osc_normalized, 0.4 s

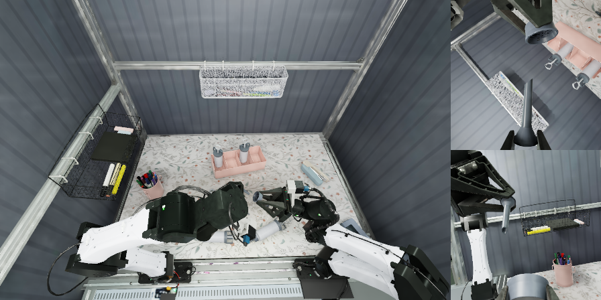R 156 -46 320, 14 94 32, 99 -10 -12, 31. L 145 34 410, 74 -47 -48, -4 68 -73, 19. Camera -127 74 900, 64 -1 -77, -2 -100 0

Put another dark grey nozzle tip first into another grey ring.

[-0.036, 0.014, 0.058, 0.099, -0.022, -0.002, 0.58, -0.003, -0.035, -0.024, -0.003, 0.004, 0.002, 0.86]
